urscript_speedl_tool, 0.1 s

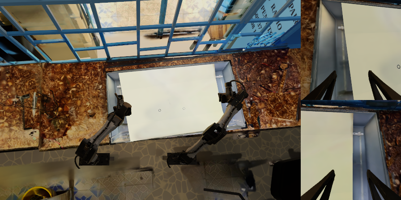R 608 1512 444, -5 80 60, 99 -4 14, 72. L -107 1524 340, 7 82 56, 99 -13 6, 72. Camera 1656, 5 97 25, 100 -5 0

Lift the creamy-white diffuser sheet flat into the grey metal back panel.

speedl(in_tool([0.007, -0.006, -0.122, -0.11, -0.03, -0.09]), a=5) # right
rq_move(37) # right
speedl(in_tool([0.013, 0.001, -0.117, -0.04, -0.02, 0.02]), a=5) # left
rq_move(36) # left
